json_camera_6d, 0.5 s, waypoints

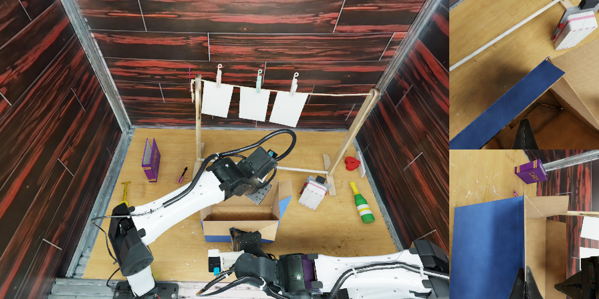R 26 236 679, -46 -34 82, -2 -92 -39, 3. L 102 116 747, 35 20 92, 75 53 -40, 0. Camera 893, 0 -63 -78
{"right": {"position": [0.026, 0.236, 0.679], "rotation": [-0.887, 0.200, -0.415, -0.023, -0.919, -0.394], "gripper": 0.003}, "left": {"position": [0.102, 0.116, 0.747], "rotation": [0.562, -0.827, -0.036, 0.751, 0.528, -0.397], "gripper": 0.000}}

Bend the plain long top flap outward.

{"right": {"position": [0.026, 0.236, 0.679], "rotation": [-0.888, 0.200, -0.415, -0.022, -0.918, -0.395], "gripper": 0.000}, "left": {"position": [0.093, 0.075, 0.767], "rotation": [0.561, -0.826, -0.051, 0.736, 0.526, -0.425], "gripper": 0.001}}
